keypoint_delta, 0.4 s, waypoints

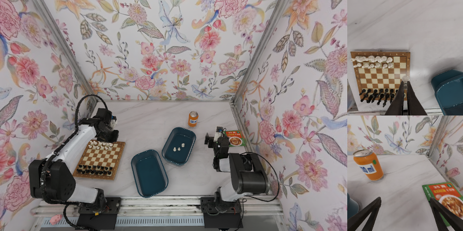R 267 793 490, 10 34 94, 100 -4 -9, 95. L -337 745 426, 2 97 25, 100 0 -6, 7. Camera 882, 1 77 63, 100 -1 0

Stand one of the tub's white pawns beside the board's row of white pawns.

R500500500500499500500500500 L467530509487500505496500500
